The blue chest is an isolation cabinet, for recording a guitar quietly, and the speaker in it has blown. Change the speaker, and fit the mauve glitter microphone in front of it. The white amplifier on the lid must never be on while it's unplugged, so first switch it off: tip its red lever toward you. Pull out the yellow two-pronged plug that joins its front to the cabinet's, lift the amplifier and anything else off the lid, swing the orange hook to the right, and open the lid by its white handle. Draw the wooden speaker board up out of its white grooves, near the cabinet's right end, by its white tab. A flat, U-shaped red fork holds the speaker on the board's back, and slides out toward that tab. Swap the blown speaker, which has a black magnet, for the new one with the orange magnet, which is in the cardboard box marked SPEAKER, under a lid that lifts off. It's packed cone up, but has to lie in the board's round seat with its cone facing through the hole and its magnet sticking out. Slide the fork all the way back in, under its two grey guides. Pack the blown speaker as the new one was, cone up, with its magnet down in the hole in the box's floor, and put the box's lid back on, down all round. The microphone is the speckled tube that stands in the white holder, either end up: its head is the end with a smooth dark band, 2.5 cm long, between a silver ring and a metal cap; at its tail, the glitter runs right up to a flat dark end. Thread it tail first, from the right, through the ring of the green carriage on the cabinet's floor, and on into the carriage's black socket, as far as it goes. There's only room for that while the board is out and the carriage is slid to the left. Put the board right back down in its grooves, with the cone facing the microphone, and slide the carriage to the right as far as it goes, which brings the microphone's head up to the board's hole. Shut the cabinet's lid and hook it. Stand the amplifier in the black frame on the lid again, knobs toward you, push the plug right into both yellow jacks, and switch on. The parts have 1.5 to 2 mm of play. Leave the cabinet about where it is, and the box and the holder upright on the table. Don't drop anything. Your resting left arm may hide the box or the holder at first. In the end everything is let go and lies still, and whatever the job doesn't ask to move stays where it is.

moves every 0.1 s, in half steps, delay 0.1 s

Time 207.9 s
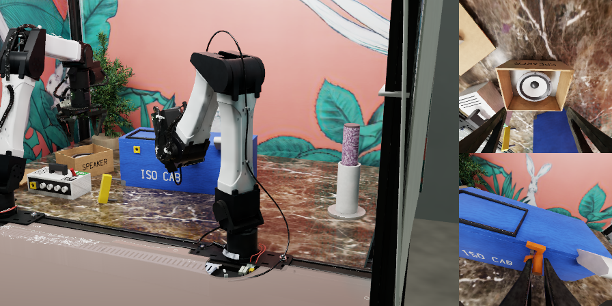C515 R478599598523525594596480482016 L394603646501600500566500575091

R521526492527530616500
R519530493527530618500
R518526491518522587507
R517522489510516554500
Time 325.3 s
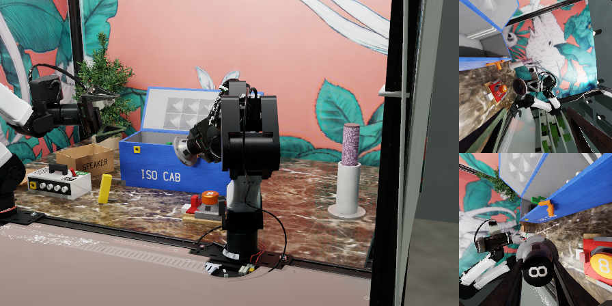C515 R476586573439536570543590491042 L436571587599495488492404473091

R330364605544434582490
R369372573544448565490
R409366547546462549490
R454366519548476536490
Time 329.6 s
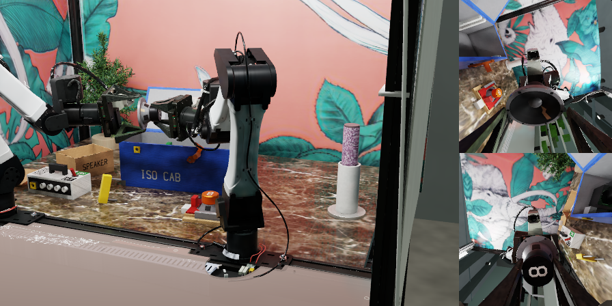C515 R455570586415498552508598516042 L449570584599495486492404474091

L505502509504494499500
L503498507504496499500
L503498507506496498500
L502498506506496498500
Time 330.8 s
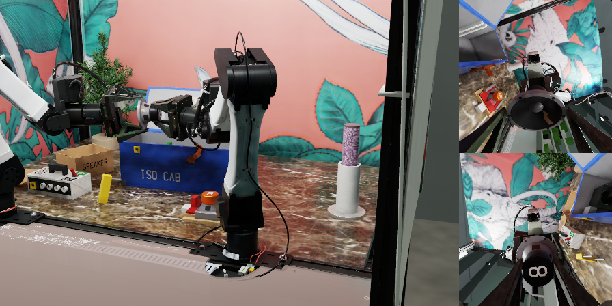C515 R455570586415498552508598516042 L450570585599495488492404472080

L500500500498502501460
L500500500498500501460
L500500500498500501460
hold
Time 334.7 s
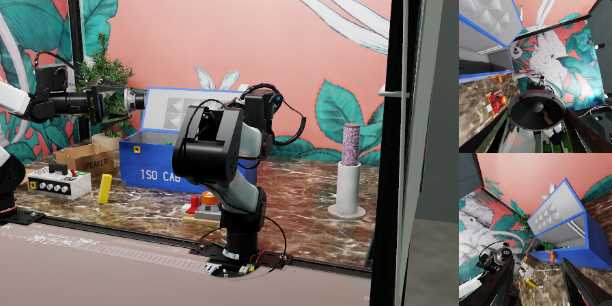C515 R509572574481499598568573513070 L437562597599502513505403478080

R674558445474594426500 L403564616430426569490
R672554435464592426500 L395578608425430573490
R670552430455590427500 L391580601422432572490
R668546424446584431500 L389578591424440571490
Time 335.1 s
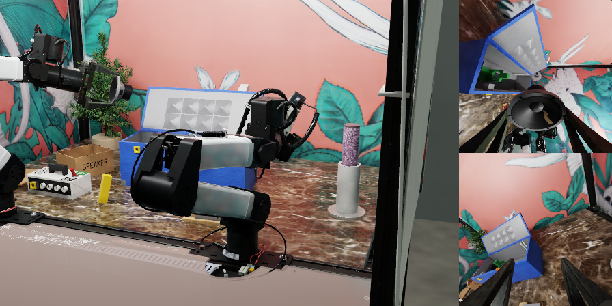C515 R537579566533510594584543466070 L423562620581537545535407513080

R668538420440580433500 L388574578426446571490
R646530450451562448500 L393588562426456571490
R621512482463542458500 L398602547426464571490
R575482500483522466500 L407628526424474571490
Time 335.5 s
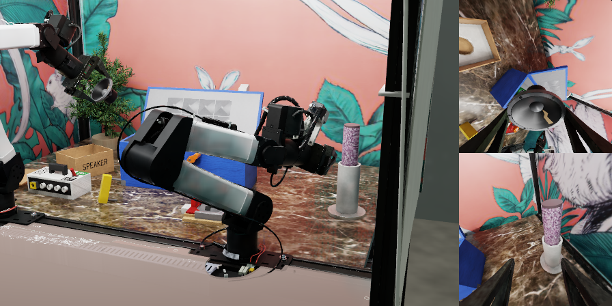C515 R560591557565526571572510431070 L410568639551572546553431549080

R543454501499512470500 L411642514424482571490
R523430498511506472500 L418650503424490571490
R517434500513504478500 L418648499427496572490
R513450500509504484500 L429632486439500559490
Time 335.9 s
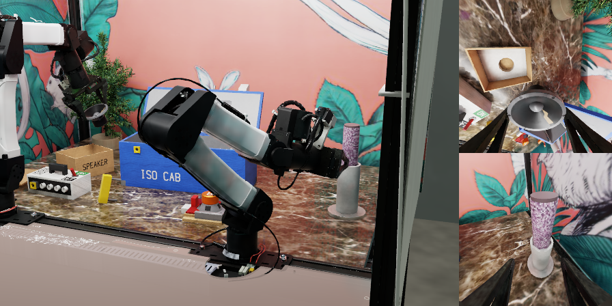C515 R564591557569525568570501429070 L402589649521595522565470570080

R509456501508504488500 L437616475450500549490
R509462501509502490500 L449570461463500531490
R505470502508502493500 L463532463475500520490
R503484501 L471508464482498513490
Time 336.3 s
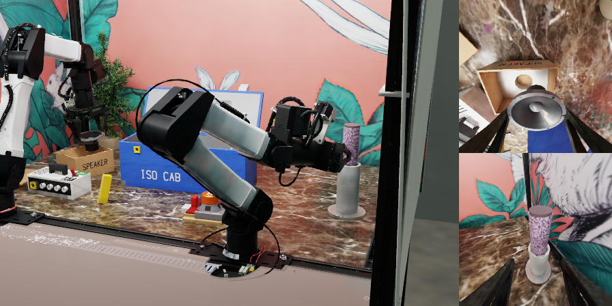C515 R565586557571519568569500428070 L398603650505600507569491572080

R500496500 L474502465483498511490
L476504464482498509490
L477506462482498509490
L480508463482498509490
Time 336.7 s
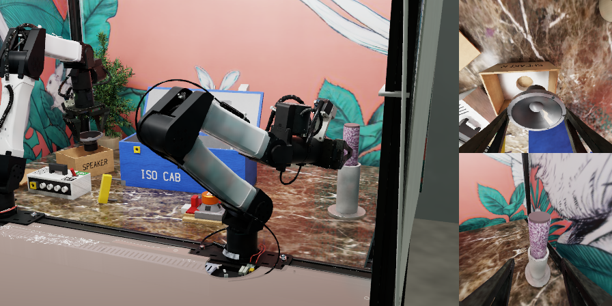C515 R565585557571518568569500427070 L397603650504600507569492572080

L484506468485498506490
L488506474489498504490
L492504484493498503490
L496504491
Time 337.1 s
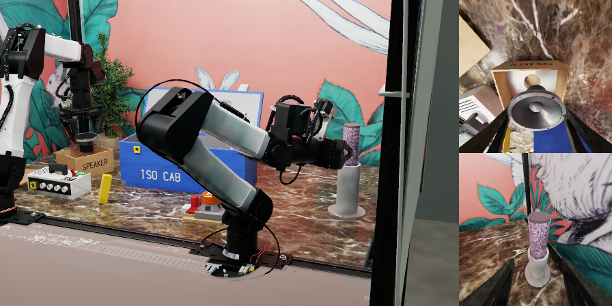C515 R565585557571518568569500427070 L395603647501600502569498572080

L498504494
L499504498
L499504498
L499504498
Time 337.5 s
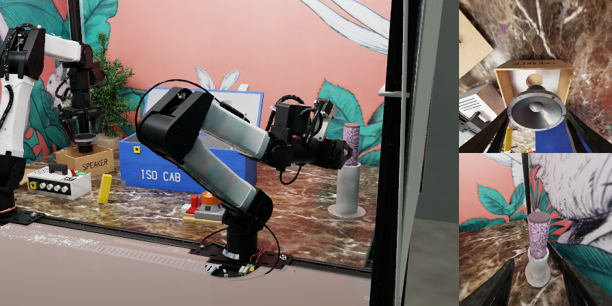C515 R565585557571518568569500427070 L394603646501600501569499572080

hold
hold
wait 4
L501508502
L501516502
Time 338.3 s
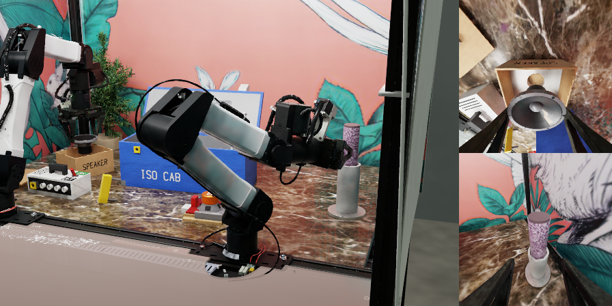C515 R565585557571518568569500427070 L394604645501600500569500572080

L499524503
L500524504
L500516506
L500516506
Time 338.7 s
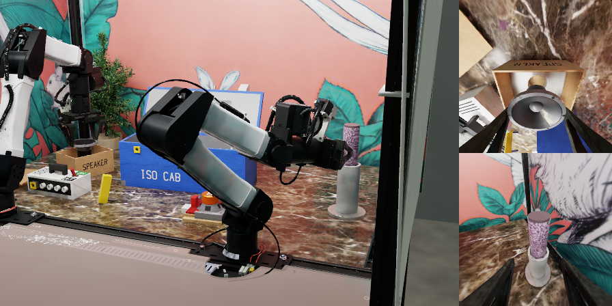C515 R565586557571519568569500427070 L394607645501600499569500573080

L501516508
L502518506
L502520506
L501522504
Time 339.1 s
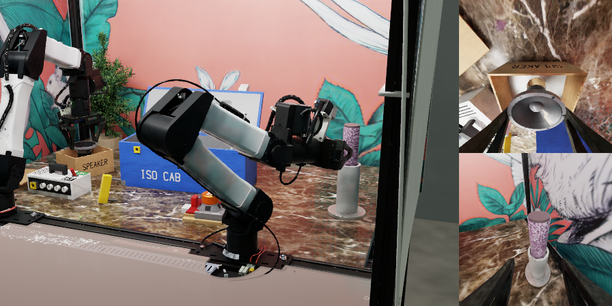C515 R565586557571519568569500427070 L394609645501600500569499573080

L500524504
L500518504
L500512504
L501508504
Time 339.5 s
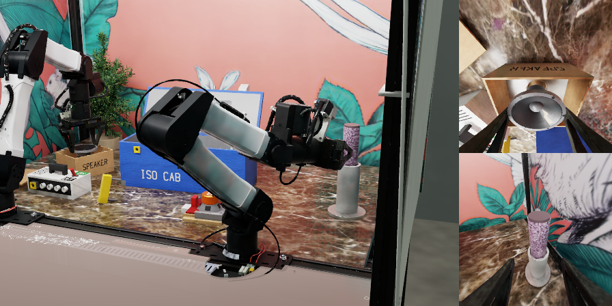C515 R565586557571519568569500427070 L394611646501600500568499573080

L501508502
L500508500
L500506500
L500506500
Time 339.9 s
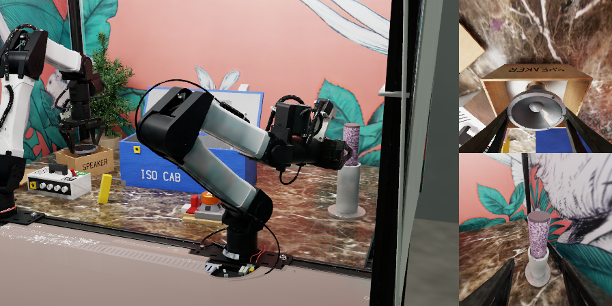C515 R565586557571519568569500427070 L394612646501600500568499573080

L502504499
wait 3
L502504499
L501508502501500502490
L500512500
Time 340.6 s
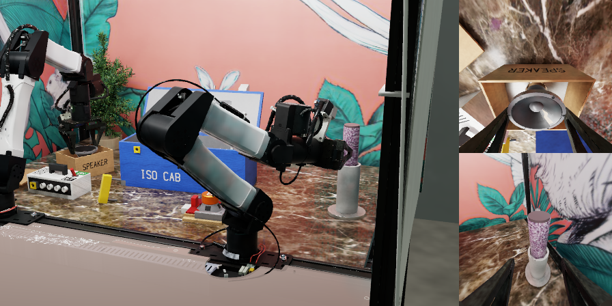C515 R565586557571519568569500427070 L394613646501600500568499573080

L503512501
L502512499
L503512501
L503514501
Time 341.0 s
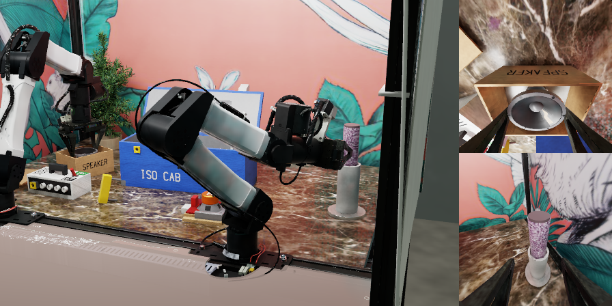C515 R565586557571519568569500427070 L394614646500600500568500573080

L503514501
L502516499
L502514499
L503512501
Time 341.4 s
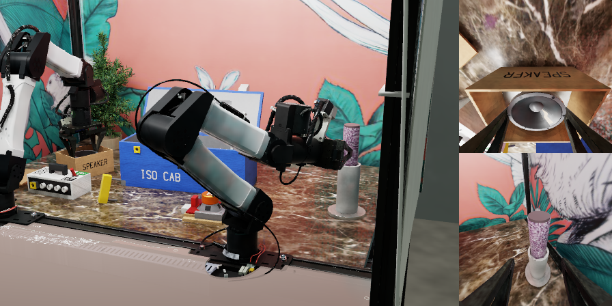C515 R565586557571519568569500427070 L394617646500600500568500573080

L503512501
L503512501
L502514499
L503510501
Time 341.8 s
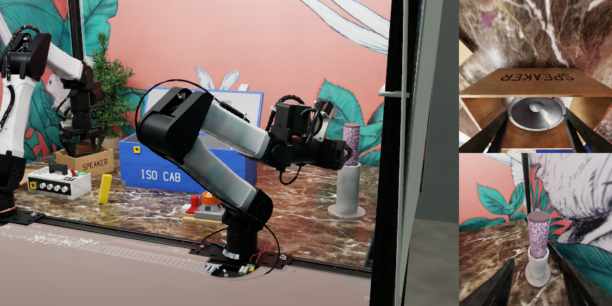C515 R565586557571519568569500427070 L394618646500600500568500573080

L502508499
L503508501
L503508501
L503508501
L502508499
L503508501
L503506501
L502508499500500500514
L502508499500500500513
L502506499500500500512
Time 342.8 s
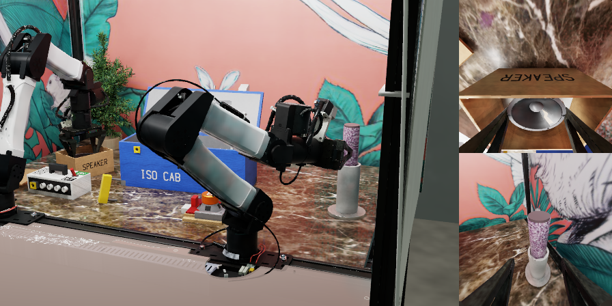C515 R565586557571519568569500427070 L394619646500600501568499573091

L503500501
L500496500
L500494500
L500494500
L501494502
L501494502
L501494504
L501496502
L501496502
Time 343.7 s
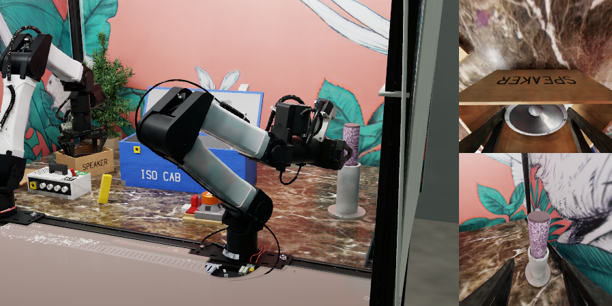C515 R565586557571519568569500427070 L394620646500600501568499573091

hold
hold
L499462498
L499426498
L499416498
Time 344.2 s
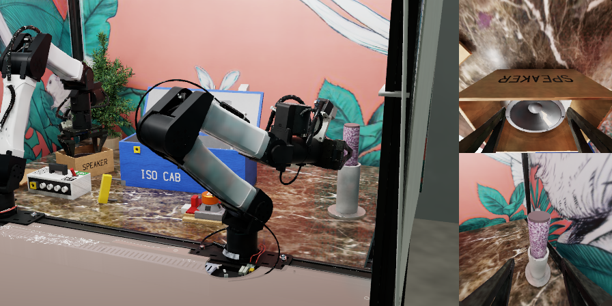C515 R565586557571519568569500427070 L394616647500600501568499573091

L497424493
L461444470496528501483
L426452457496556501483
L394456450498580501471
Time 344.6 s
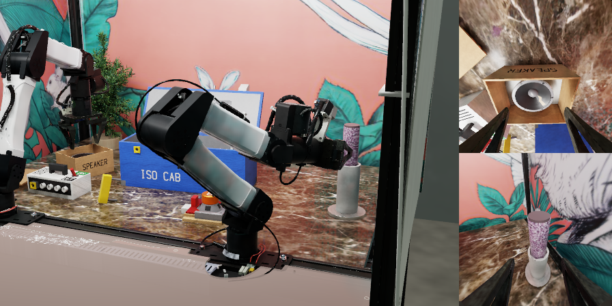C515 R565586557571519568569500427070 L391607647500600500574500567076

L377460446499594498480
L376476442499604498481
L376492442499608498490
L373512441500606496495
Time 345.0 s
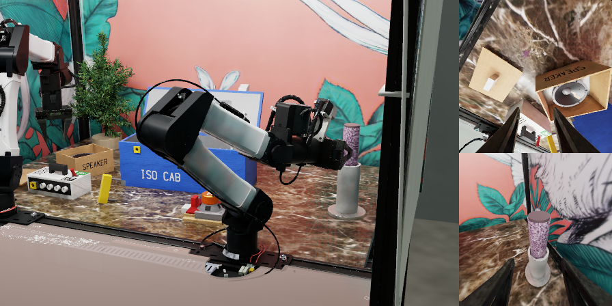C515 R565586557571519568569500427070 L369603639500600499594501533047

L367526443502602495500
L396546458505584496500
L430558477509570496500
L470542499512550498500
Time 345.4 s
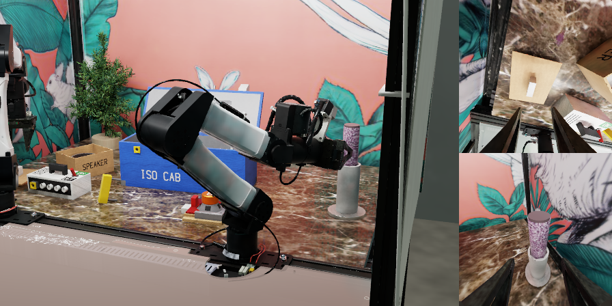C515 R565586557571519568569500427070 L349611628501600493600499498047

L490518512514534497500
L496500518515520499500
L500498511510512498500
L500498506507506497500
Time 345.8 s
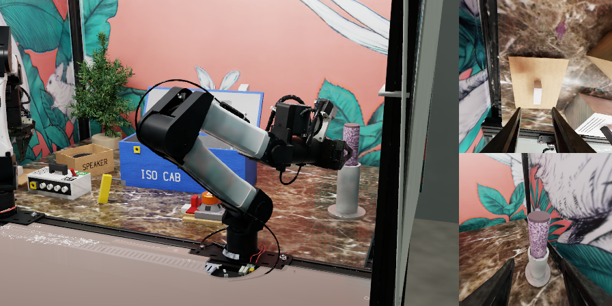C515 R565586557571519568569500427070 L348613629500600496599499485047

L501498504507504497500
L501498502506502498500
L502496499
L503494501
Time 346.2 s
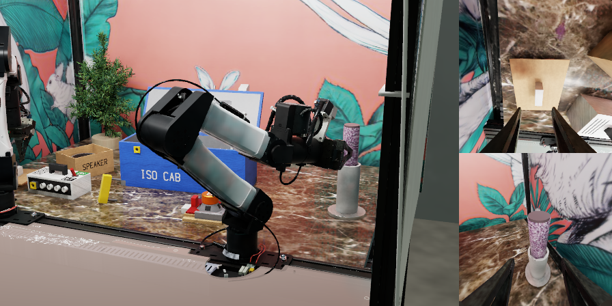C515 R565586557571519568569500427070 L347613630500600498599500483047

L504498500
hold
hold
hold
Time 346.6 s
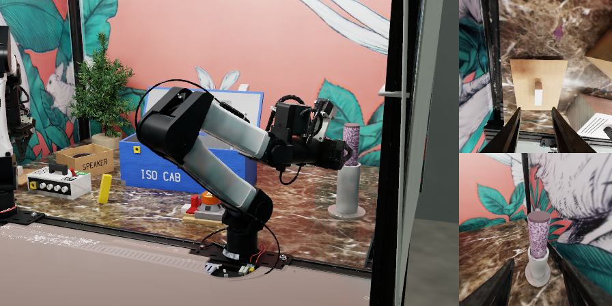C515 R565586557571519568569500427070 L348613630500600499598500483047

hold
hold
L503514497500502500500
L504530494
L505526496
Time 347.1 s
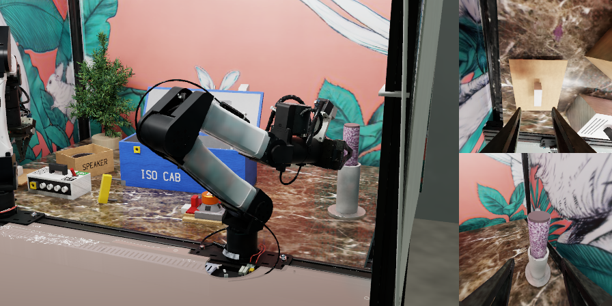C515 R565586557571519568569500427070 L348615629501600498598499483047

L503524503
L502522510503504501500
L502522506
L503524503
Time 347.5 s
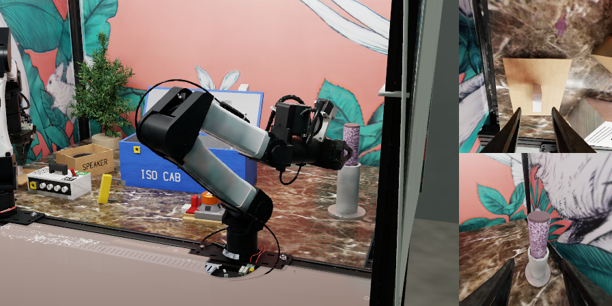C515 R565586557571519568569500427070 L348618628501600499598499483047

L503524503
L503526503
L501528504
L501530502
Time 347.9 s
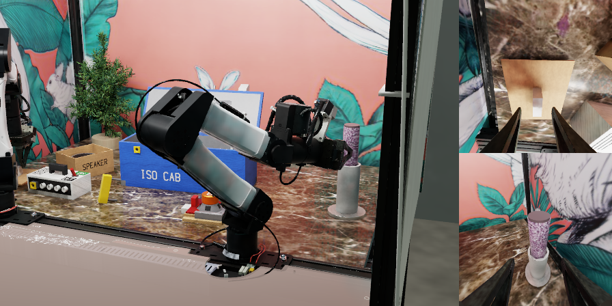C515 R565586557571519568569500427070 L348620629500600501598500483047

L503534501
L504530500
L503522501
L503518501
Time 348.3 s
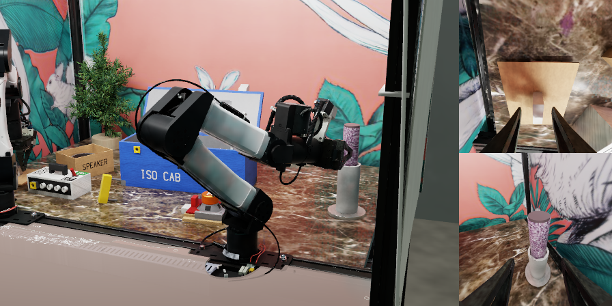C515 R565586557571519568569500427070 L348622629500600501598500483047

L502516499
L504516499
L504516499
L503512497
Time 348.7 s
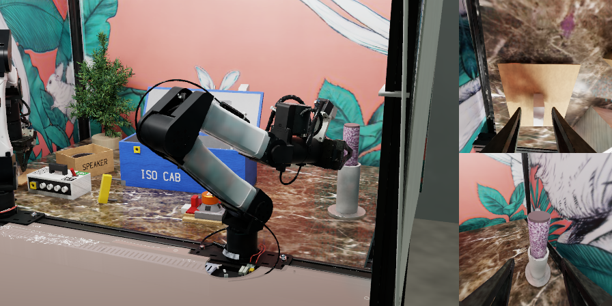C515 R565586557571519568569500427070 L348623629501600500598499482047

L502506499
hold
hold
hold
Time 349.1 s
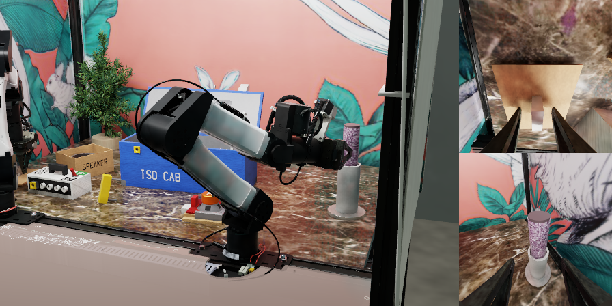C515 R565586557571519568569500427070 L348624629501600499598499481047

hold
L500500500500500500460
L500500500500500500460
L500500500500500500475
L498500501500500500486
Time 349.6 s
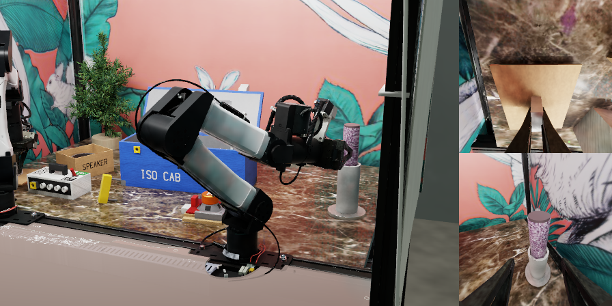C515 R565586557571519568569500427070 L348624629501600499598499481014

L500500500500500500486
L498500501500500500486
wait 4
L499470498
L501440497
L507386480
L513342461503502501490
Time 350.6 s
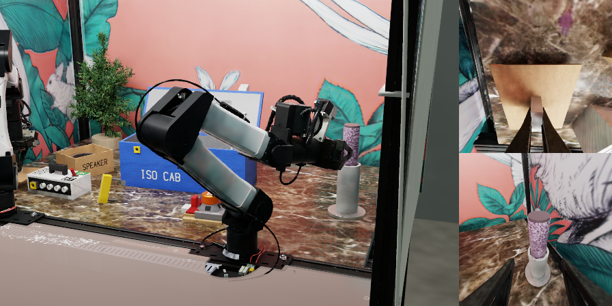C515 R565586557571519568569500427070 L348620629501600498598498481014

L522314438510504503490
L527308424512506504490
L550338428521518505490
L568366442530528506490
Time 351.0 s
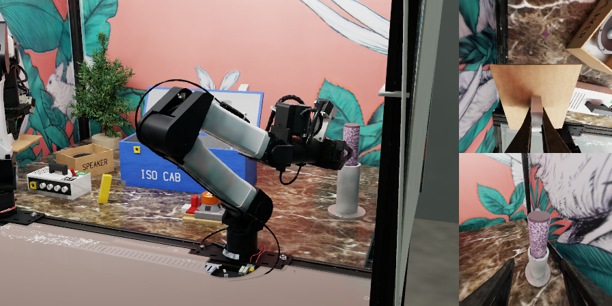C515 R565586557571519568569500427070 L351594624499600507598503478014

L604412476525548503490
L625440509517560500490
L633478542502560499490
L627504559492554501490
